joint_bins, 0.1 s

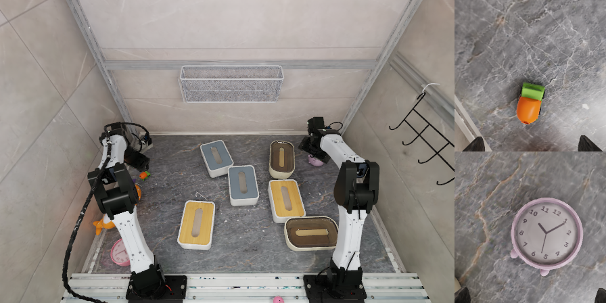R joints 1 127 108 -46 18 35, 530 -353 99, 40 -31 -86, -64 -77 -2, 94. L joints 21 128 115 -64 6 49, 462 457 97, 23 -3 -97, -45 -89 -8, 70. Camera -121 62 881, 65 0 -76, 0 -100 0

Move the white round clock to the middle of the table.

127 134 139 121 127 130 255 127 134 137 123 125 131 189
